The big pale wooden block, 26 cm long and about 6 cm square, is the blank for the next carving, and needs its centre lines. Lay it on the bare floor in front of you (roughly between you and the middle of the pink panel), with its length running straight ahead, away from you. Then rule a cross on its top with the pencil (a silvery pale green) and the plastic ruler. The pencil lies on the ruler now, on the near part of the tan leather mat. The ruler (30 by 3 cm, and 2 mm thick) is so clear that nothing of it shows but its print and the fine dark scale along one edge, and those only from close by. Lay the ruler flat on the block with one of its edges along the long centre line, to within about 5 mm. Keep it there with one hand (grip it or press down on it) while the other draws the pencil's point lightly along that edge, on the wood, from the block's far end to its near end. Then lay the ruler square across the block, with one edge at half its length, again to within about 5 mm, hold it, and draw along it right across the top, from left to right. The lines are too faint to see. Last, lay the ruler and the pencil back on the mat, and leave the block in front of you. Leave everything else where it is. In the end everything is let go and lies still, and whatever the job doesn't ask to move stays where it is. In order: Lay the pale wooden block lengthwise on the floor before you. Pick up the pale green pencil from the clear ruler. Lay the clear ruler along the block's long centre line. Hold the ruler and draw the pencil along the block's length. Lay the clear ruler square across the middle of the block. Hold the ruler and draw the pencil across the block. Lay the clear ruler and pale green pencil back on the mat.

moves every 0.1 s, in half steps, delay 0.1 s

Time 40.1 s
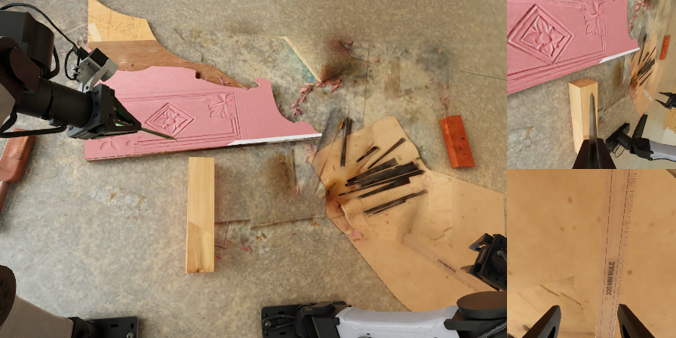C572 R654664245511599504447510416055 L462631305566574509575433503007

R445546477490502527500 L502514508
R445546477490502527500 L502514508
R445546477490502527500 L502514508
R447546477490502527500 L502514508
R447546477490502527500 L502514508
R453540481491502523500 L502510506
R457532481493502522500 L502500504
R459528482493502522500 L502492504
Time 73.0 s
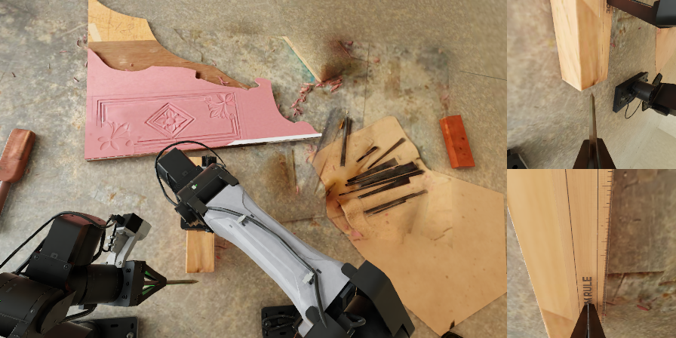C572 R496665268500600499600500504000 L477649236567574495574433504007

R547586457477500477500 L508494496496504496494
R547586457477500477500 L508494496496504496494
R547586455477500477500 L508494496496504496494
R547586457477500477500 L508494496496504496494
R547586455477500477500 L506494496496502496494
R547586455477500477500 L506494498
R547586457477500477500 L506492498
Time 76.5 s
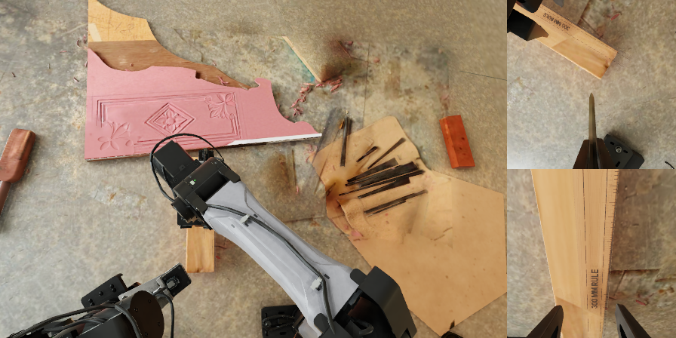C572 R495659269498600500600502505050 L474638233523593527554511417007

R504516508 L513472559574540530494
R504518508 L511476557572538530494
R504518508 L509482553570538532494
R504518508 L507484549564532528494
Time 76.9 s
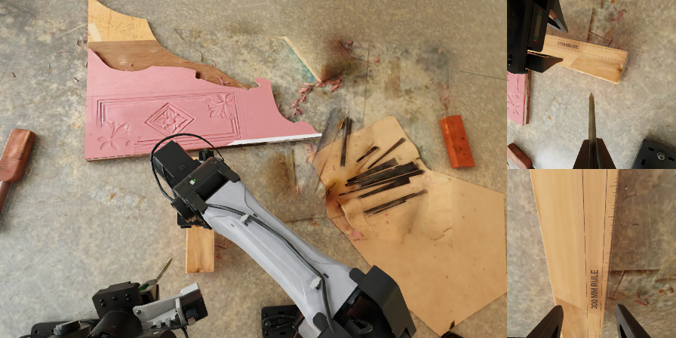C572 R495660269498600500600502505050 L475637236518586547527542413007

R504516508 L509482545559528523494
R504516508 L510480541549518515494
R506516508 L510480537540512508494
R506516506 L508480533530504502494
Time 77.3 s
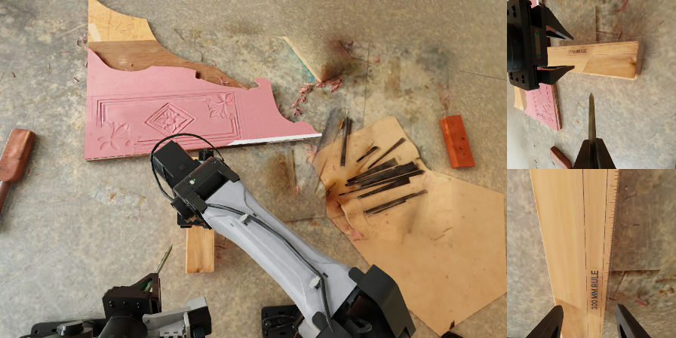C572 R495660269498600500600502505050 L475637239516578560505560420007

R506516506 L506482526524500499494
R506516506 L507484522520498497494
R506516506 L507484520518498495494
R506516506 L507486520516498495494
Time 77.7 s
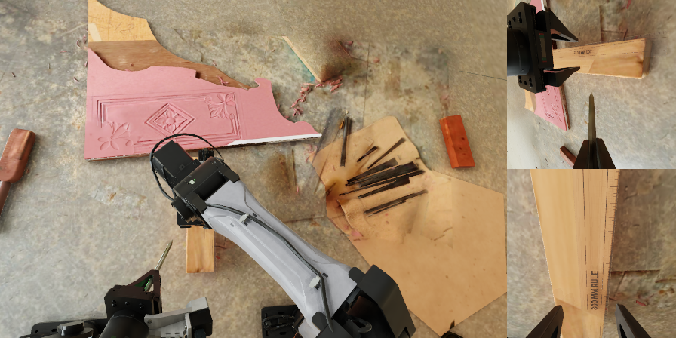C572 R495660270498600500600502505050 L476637240515576563502564423007

R506516504 L507486520516496495494
R504512502 L507486520516496495494
R502506500 L507486520516496495494
L507486520516496495494
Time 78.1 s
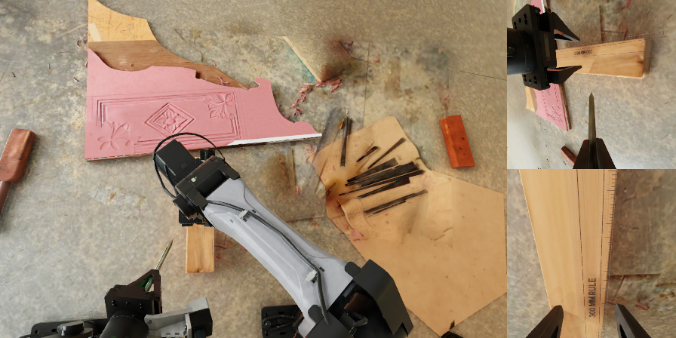C572 R495662270499600500600501505050 L476636240516576563501564423007

L507486520516496493494
L507486520516496493494
L507486520516496493494
L505488520516496495494
L505488520516494495494
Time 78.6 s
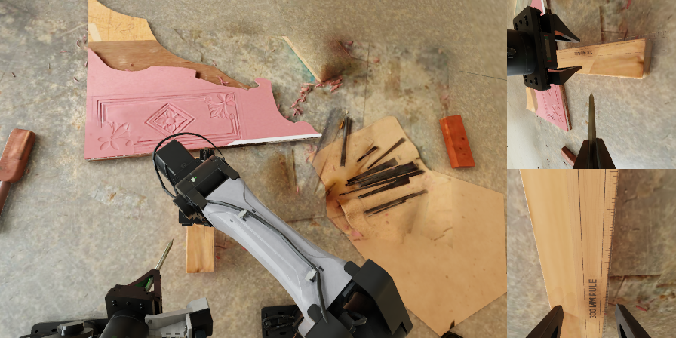C572 R495662270499600500600501505050 L476636240516575564501565424007

L505488516514496495494
L505488514512496495494
L503488514510496495494
L503488514510496495494
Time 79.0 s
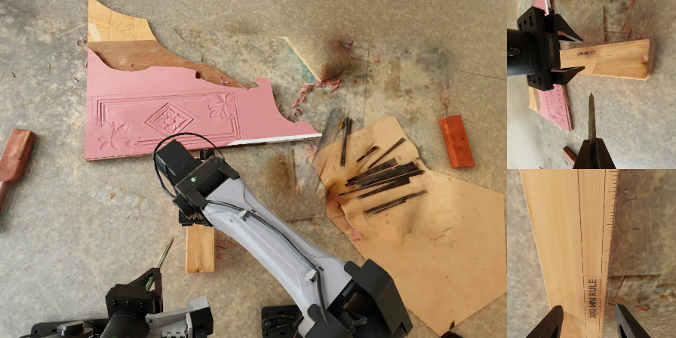C572 R495662270499600500600501505050 L476636241516574565501566425007

L503488514510496495494
L503488514510496495494
L503488514510496495494
L503488514510496495494
L503490512510496497494
L502494508508498496494
L500496506
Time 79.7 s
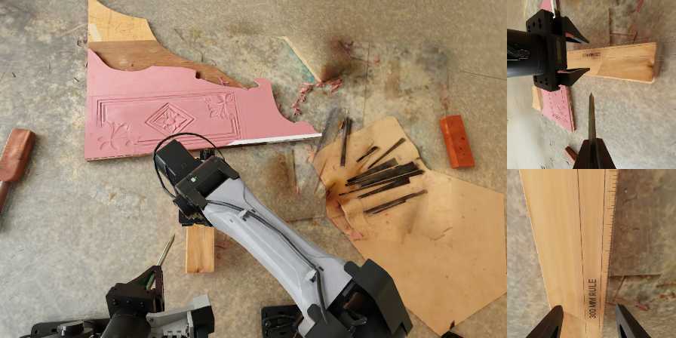C572 R495662270499600500600501505050 L477635242516572568503568427007

hold
hold
hold
hold
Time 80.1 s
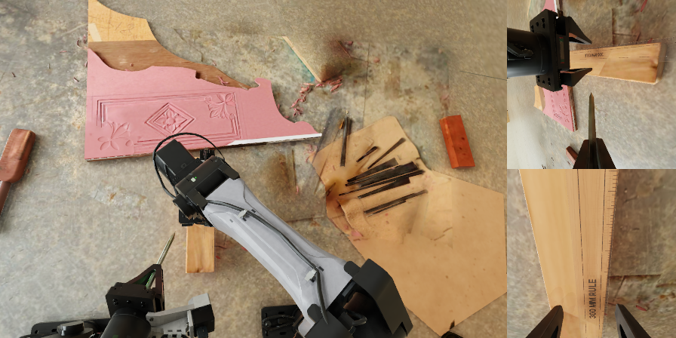C572 R495662270499600500600501505050 L477635242516571569503569428007

hold
R502502498
R504506494
R504510494
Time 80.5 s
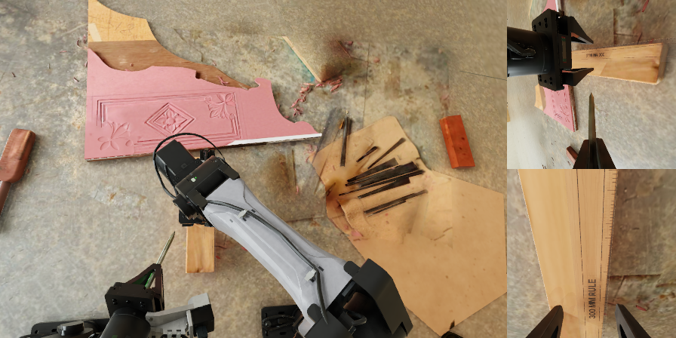C572 R496662270499600500600501505050 L477635243517570569504570428007

R502510496502498502500
R498510504
R494510506504498504500
R491510510506498504500
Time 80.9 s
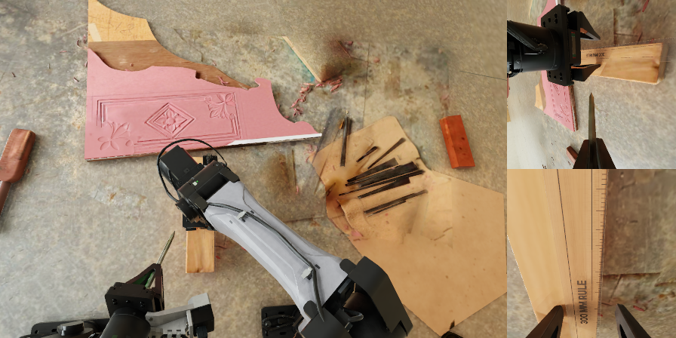C572 R497665268501600498600499505050 L477635243517570569504570428007

R500500500500500500500
R500500500
R500498500
R498496502
R498494502
R498492502
R498490502
R500488502
R500488502
R500490502502500500465
R500490502502500500465
R500490502502500500481
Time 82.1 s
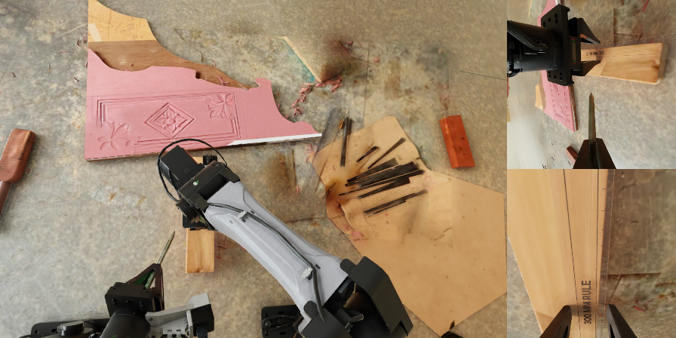C572 R497665268501600498600499505033 L476635243517570569504570428007

R500488502502500500486
R500490502502500500486
R500490502502500500486
R500490502
R500490502
R500490502
R500490502
R500490502
R500490502
R500490502
R500490502
R498492504
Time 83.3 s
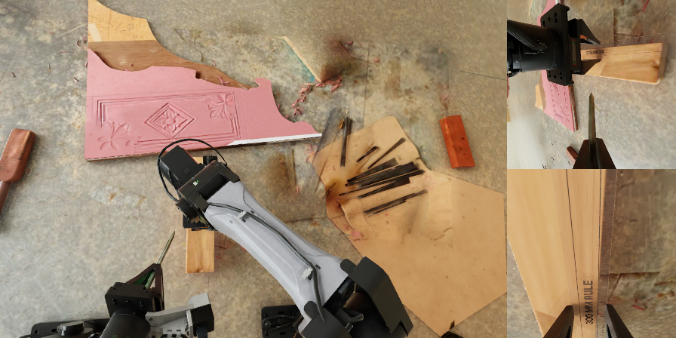C572 R498665268501600497600499505031 L476635243517570569504570428007

R498492504
R498496504
R498498504
R498498504
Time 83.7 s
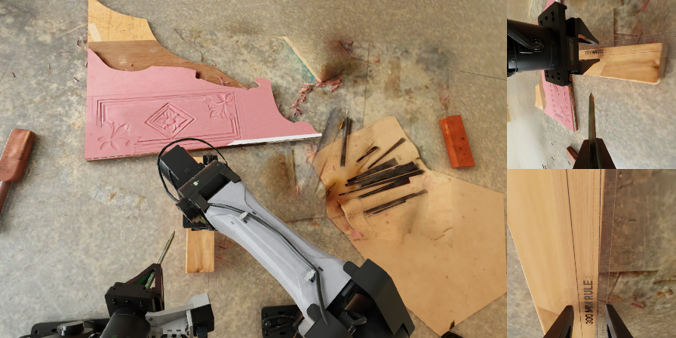C572 R498664268501600498600499505031 L476635243517570569504570428007

R498500504
R498500504
R498500504
R498500504
R498500504
R498500504
R498500504
R498500504
R498500502
R496500502
R496500502
hold
R498498504
R498494504
R498488502
R498482500
R502474498
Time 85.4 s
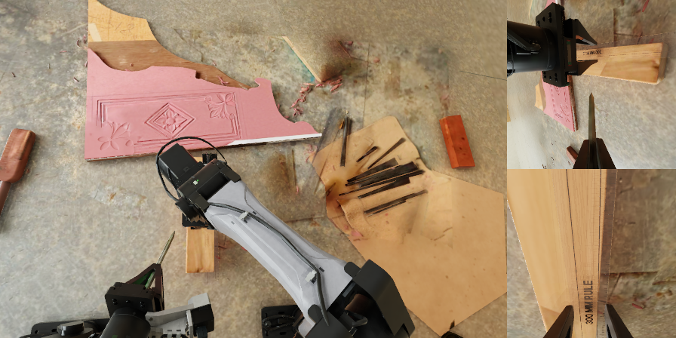C572 R497663269500600499600500505031 L476635243517570569504570428007

R504470496
R506468494496498498490
R506468492496496498490
R507474490496484498490
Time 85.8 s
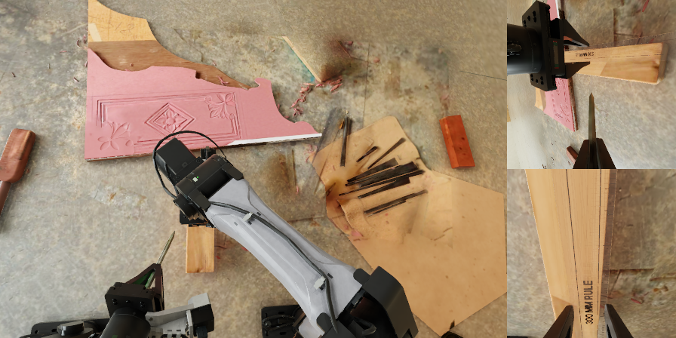C572 R496658270499600500600501505031 L476635243517570569504570428007

R507480490496472498490
R504488494496454498490
R500496498496440498490
R498502500496428498490
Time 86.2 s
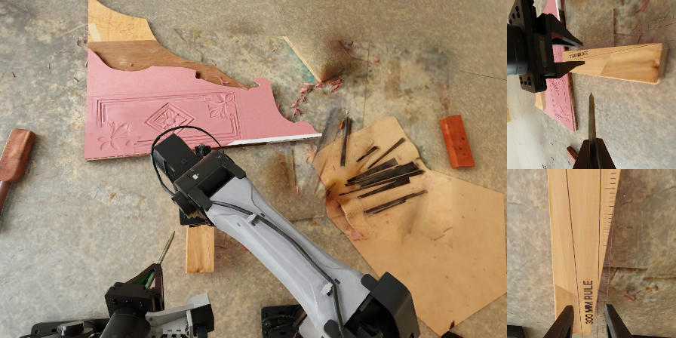C572 R496655270499600500598501518031 L476635243517570569504570428007

R496508500496422496490
R496514502496418496490
R496520502494416496490
R496524504494414494490
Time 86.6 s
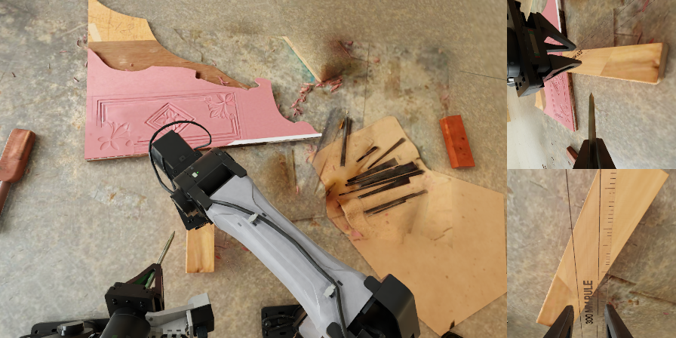C572 R495653271498600502586501551031 L476635243517570569504570428007

R494528504494412494490
R492530504494412494490
R492530506494412494490
R490528507494412496490
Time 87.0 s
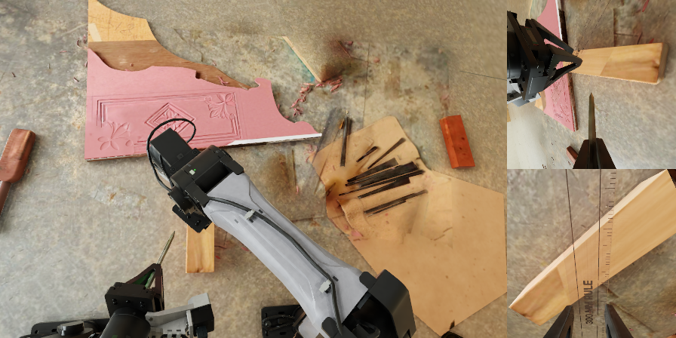C572 R494653272498600502560500580031 L476635243517570569504570428007

R490530507494412496490
R490532507494418496490
R490534505494422496490
R490538505494436498490
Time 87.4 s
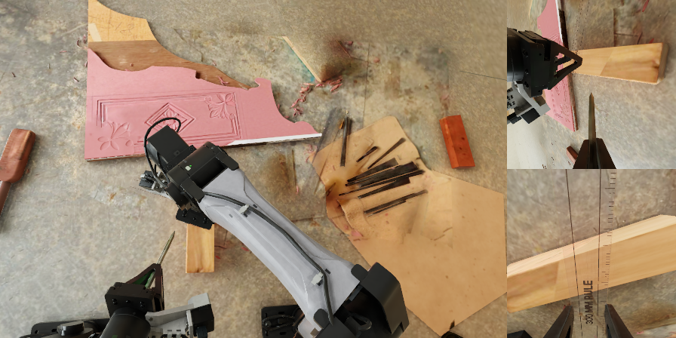C572 R493654273499600501524499597031 L476635243517570569504570428007

R490542505496446498490
R490546505496464500490
R490548503496476500490
R494550500494486500490
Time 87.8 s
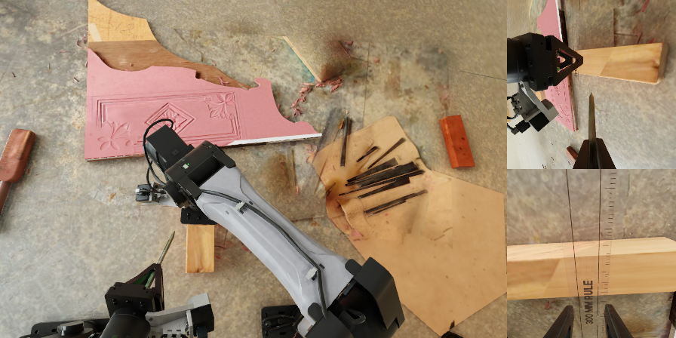C572 R493656274499600502501498600030 L476635243517570569504570428007

R496550496492490498490
R500548494492494496490
R498546492492496496490
R500542492492496496490
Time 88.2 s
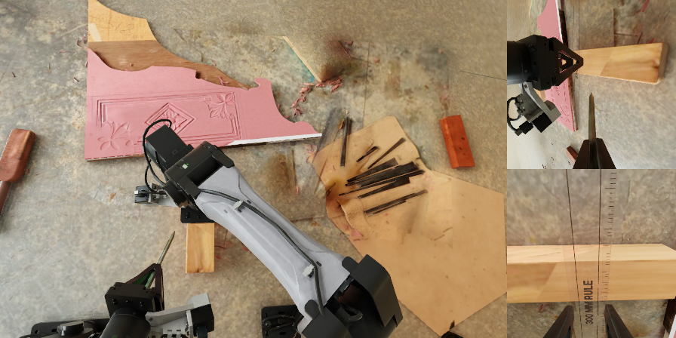C572 R492657275498600503497497600030 L476635243517570569504570428007

R502542492490496495490
R502542492490498495490
R503542490490498495490
R501542490490498495490
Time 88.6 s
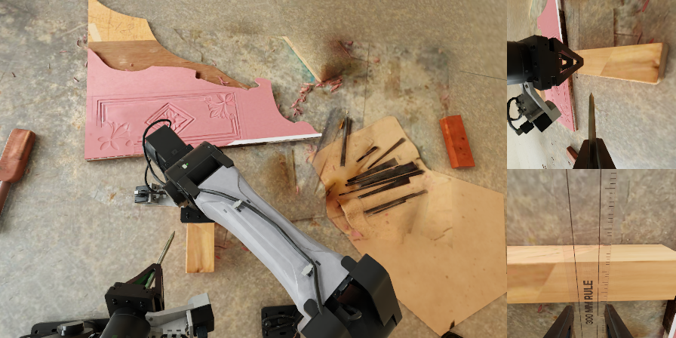C572 R492657275498600503497497600030 L476635243517570569504570428007

R501540490492498498490
R501540490492498498490
R501540490492498498490
R501538490492498498490
R501538490492498498490
R500534492492498496490
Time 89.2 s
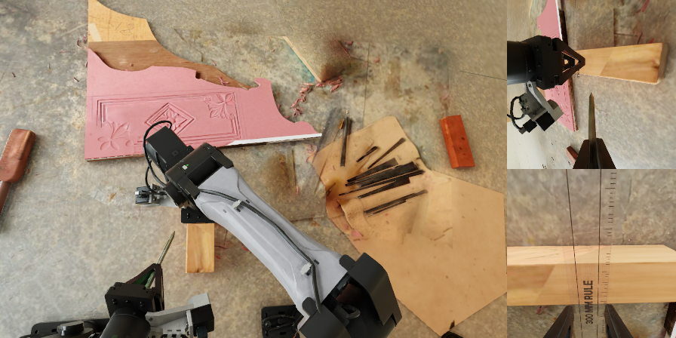C572 R492659275499600502497498600030 L476635243517570569504570428007

R500522496494498498490
R498514498
R498510498
R498510498
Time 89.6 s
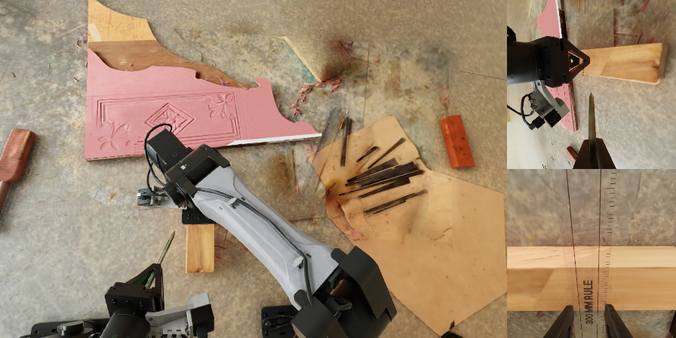C572 R492661275500600501497499600030 L476635243517570569504570428007

R498510496
R498510496
R498510496
R498510498
R498510496
R498510496
R498510496
R500510496
R498510498
R498512500
R498512502498500502490
R498512504500500504490
R496510504
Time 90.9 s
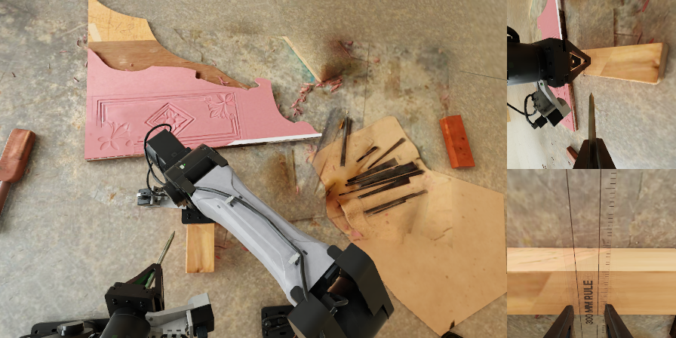C572 R492662275500600501496499600030 L476635243517570569504570428007

R498510504500502504490
R498506504
R500506502
R500504500
